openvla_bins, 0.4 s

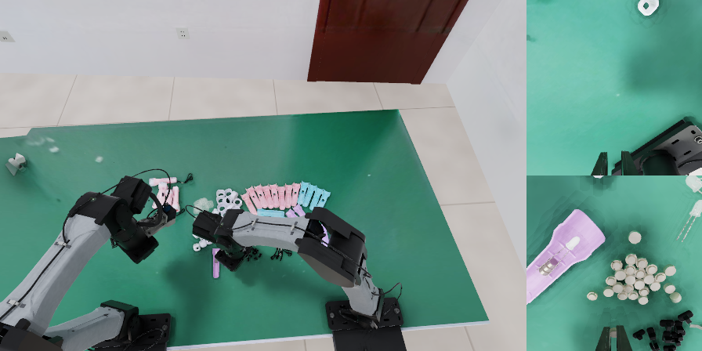R -77 243 874, -2 51 86, 59 -68 43, 6. L -303 194 766, 0 53 85, 75 56 -35, 12. Camera 900, 0 -52 -85

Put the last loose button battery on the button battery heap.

128 132 135 125 136 131 5 128 128 128 128 128 128 32
